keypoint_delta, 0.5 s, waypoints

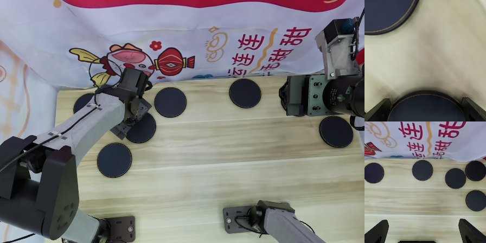R 246 395 177, -5 89 46, 100 1 8, 92. L -174 690 210, -18 97 13, 62 1 78, 92. Camera 704, 0 96 28, 100 0 0

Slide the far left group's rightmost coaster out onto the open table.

R500500500 L545494453528501486535508480
